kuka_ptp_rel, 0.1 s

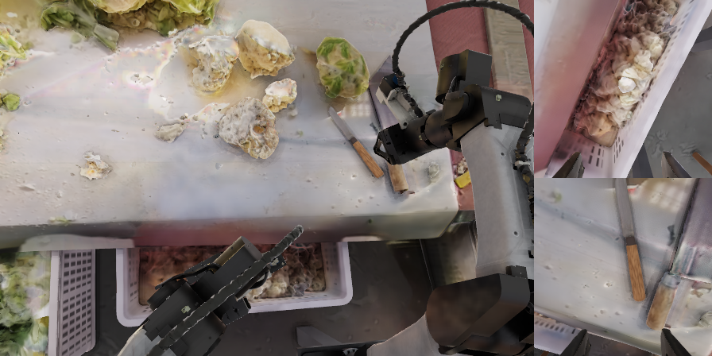R joints -12 115 105 -71 -5 -34, 414 -303 148, 16 6 -98, 38 -93 0, 53. L joints -49 80 52 -47 5 15, 175 10 98, 11 -25 -96, -90 -43 1, 57. Camera 201 39 771, 23 -16 -96, -5 -99 15

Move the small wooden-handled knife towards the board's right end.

R: PTP_REL {A1 0.12, A2 1.94, A3 1.31, A4 -0.23, A5 0.25, A6 -0.94}
R: GRIP(51.3)
L: PTP_REL {A1 1.34, A2 -1.29, A3 -0.05, A4 -0.99, A5 -0.03, A6 0.04}
L: GRIP(57.3)
